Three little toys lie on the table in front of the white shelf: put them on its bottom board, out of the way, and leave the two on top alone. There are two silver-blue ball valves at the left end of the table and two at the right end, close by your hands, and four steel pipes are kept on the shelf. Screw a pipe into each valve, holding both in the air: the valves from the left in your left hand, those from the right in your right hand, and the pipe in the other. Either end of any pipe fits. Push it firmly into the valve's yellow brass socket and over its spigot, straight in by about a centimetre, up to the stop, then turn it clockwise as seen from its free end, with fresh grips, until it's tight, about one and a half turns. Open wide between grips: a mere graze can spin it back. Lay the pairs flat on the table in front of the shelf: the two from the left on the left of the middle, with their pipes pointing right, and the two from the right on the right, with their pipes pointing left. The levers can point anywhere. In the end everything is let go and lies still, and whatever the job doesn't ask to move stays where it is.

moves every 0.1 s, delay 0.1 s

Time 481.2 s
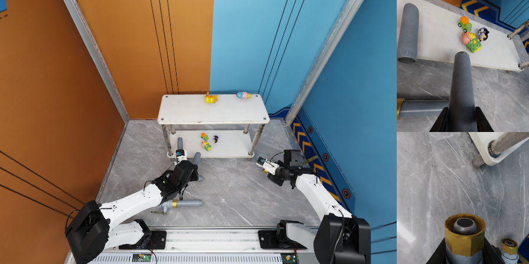C550 R587701351485583553552461576040 L491691351538559571587452493034

R468463500528489498490 L509481475485513477490
R468464500528490499490 L510480474485513477490
R468464500527491500490 L511480474486513477490
R469465500527493501490 L511479474486513477490
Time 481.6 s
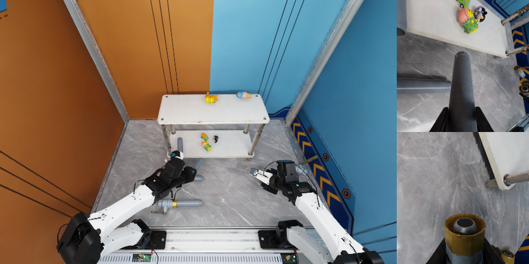C550 R575700343477576561539450577040 L491690344554563555577436497034

R468465500527493501490 L510479473486514476490
R468466499527494502490 L511477473486514476490
R467466499526495503490 L511476472486515475490
R468465500526496504490 L512475471486515475490
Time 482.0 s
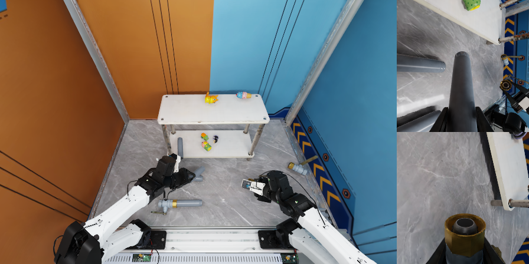C550 R563699335469570564524440577040 L491690337569562538565424506034

R469464501526497505490 L512475470486515475490
R471464504526499507490 L512474469486516475490
R472462507526500509490 L511473468486516475490
R475460511524502511490 L510473468486516474490
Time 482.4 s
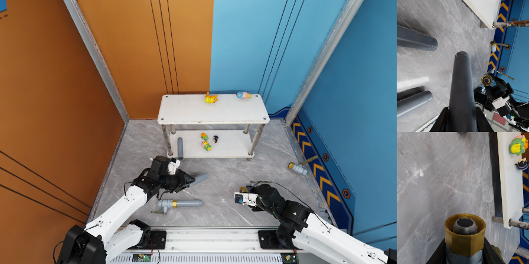C550 R554700327463566566508432573040 L492688330582553522551415516034

R476458512523503513490 L510474468486516474490
R477458514521503514490 L509474467485516474490
R478460513520503515490 L509472469486516473490
R480462513518504515490 L509472471486516473490
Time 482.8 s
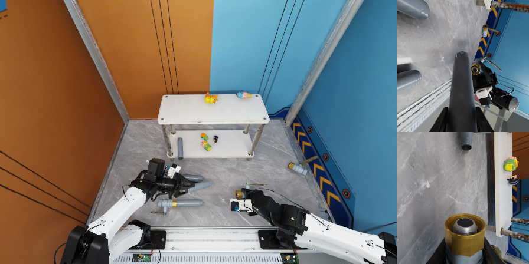C550 R549699326460560569503425566040 L492686322592540506536412529034

R481462512517504515490 L509472472487516474490
R481461512516503515490 L513473475489515475490
R481461512515503516490 L514473478491514477490
R483462512514504516490 L513473484495512481490
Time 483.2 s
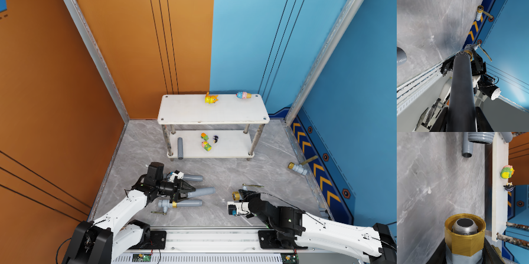C550 R546699324458557571500422563040 L494686316597523495522413543034

R484463512514504515490 L513472489500511485490
R486463512513504515490 L512472493504509488490
R486464512512504516490 L512476493505508490490
R487464512512504516490 L510481492504508492490
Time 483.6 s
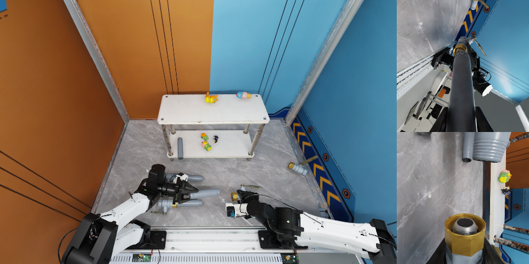C550 R544699324457555571498421561040 L498683315599514491517413546034

R488465512512504515490 L509484493504507493490
R489464513511505515490 L509485495505506494490
R490464513511505515490 L507485495505505495490
R490464513511505515490 L505485495505504495490
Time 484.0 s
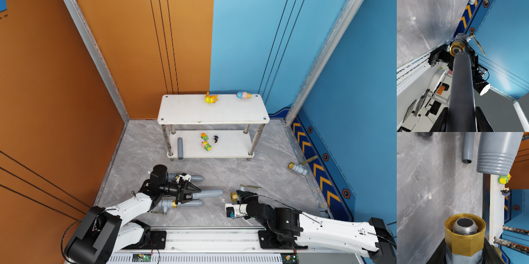C550 R543699324456555571498420560040 L500683315599512488516413547034

R490464513511505515490 L503486496505503496490
R490466511510504515490 L502487496505503496490
R490470509508503513490 L502488496505503497490
R490476506506502511490 L502488496505503497490
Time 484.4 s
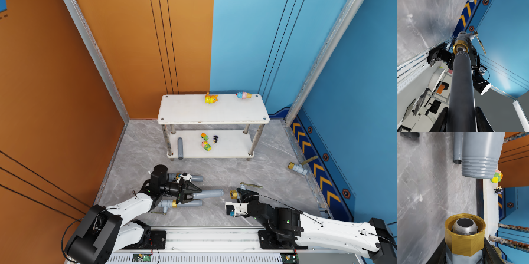C550 R543694326456548576505417555040 L500682314599511488516413547034

R491483504504501508490 L501489497505503497490
R492487503502500507490 L501490498505502497490
R494491502501499505490 L500492499503502498490
R496494501500499503490 L500494499502502498490
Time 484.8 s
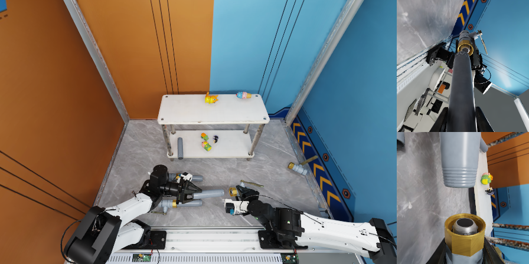C550 R541691327454542578510415552040 L501680314599510487515411544034

R497497500 L500496499
R498498499 L501497500
R498499499 L501498501
R498499499 L501499502
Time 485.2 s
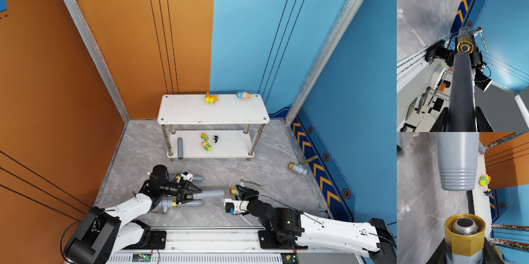C550 R541690327454542578511415552040 L501679313599509485514411543034

R498499499
hold
hold
hold
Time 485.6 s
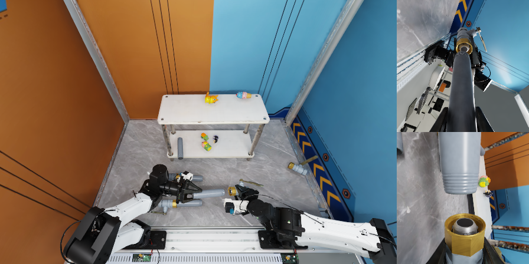C550 R540690327452542577511416552040 L501679314599508485514410542034

hold
hold
hold
hold
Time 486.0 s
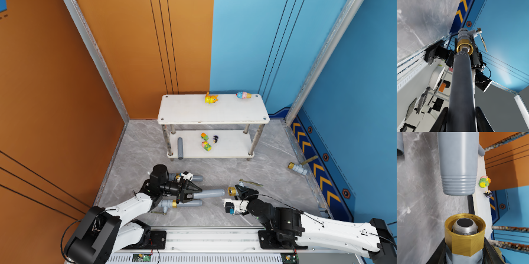C550 R540690327452542577511416552040 L501679314599509485514411543034

L503499500
L506499500
L509499501500499501490
L509499504
L509499507501496502490
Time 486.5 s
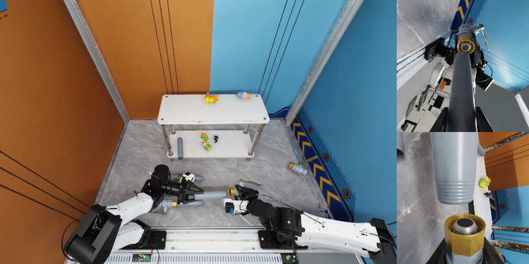C550 R540690327452542577511416552040 L503679312598509482516411543034

L509499508501496502490
L509500507501496502490
L509501507500496502490
L505503506499496502490
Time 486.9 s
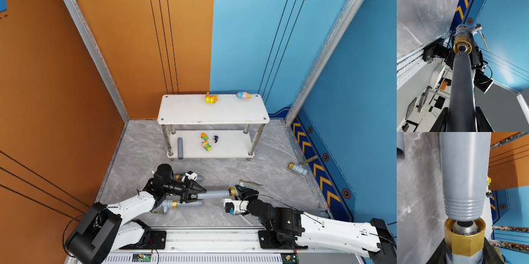C550 R540690327452542577511416553040 L506678312598510482516411542034

L503502507500496501490
L501501506500496501490
L501500506501496501490
L501500505501496501490
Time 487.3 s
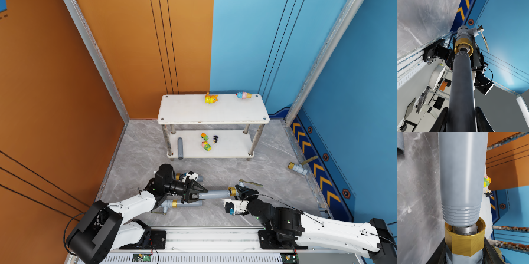C550 R540690327453542577511416553040 L506678313598510483517411543034

L501500505501497500490
L500500504
L500500502
hold
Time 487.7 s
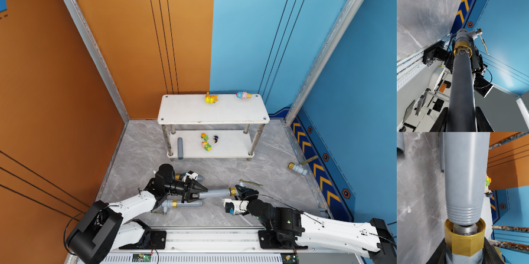C550 R540690327453542577511416553040 L507678314598511485516411543034

hold
hold
hold
hold
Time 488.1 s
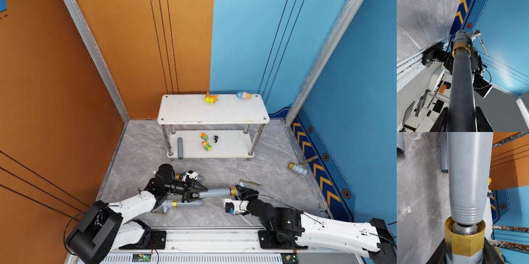C550 R540690327453542577511416553040 L507678314598510486515411542034

hold
L499502499
L499502499
R500499500501500500490 L499502499
R500497500502501501490 L499502499
R499496500 L499502499
R500495501 L500502498
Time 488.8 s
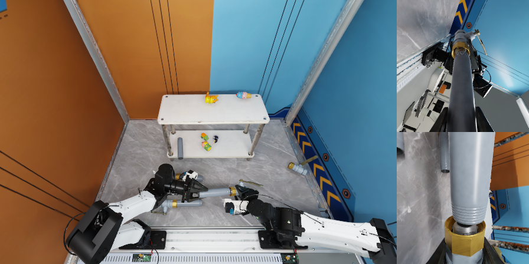C550 R541690327453542578511415552040 L507678314598510486515410542034

R500496501 L500502498
R499496501 L500502498
R499496500
R499496500
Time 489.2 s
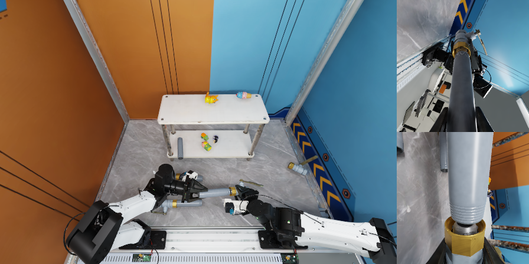C550 R541690327453542578510415552040 L507678314598510486515411542034

R499495500
R500496501
R500496501
R499498501
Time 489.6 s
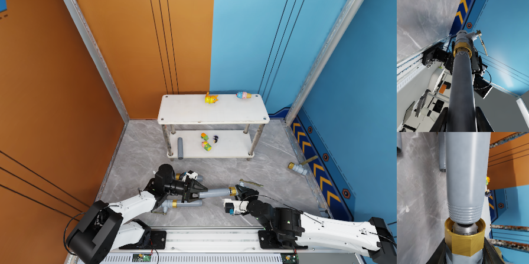C550 R541689327454541578511415551040 L507678314598510486515411542034

R499498500
R499498500
hold
hold
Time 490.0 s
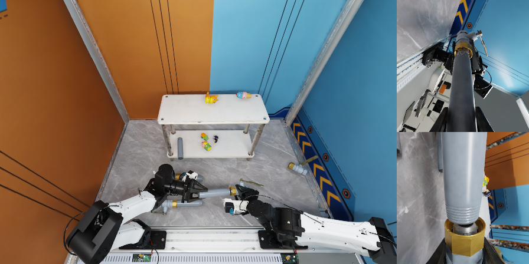C550 R540689327453540579512415551040 L507678314598510486515411542034

hold
R499500499
R497501497500498500490
R497501498
R498501498
R498502499
R498502499
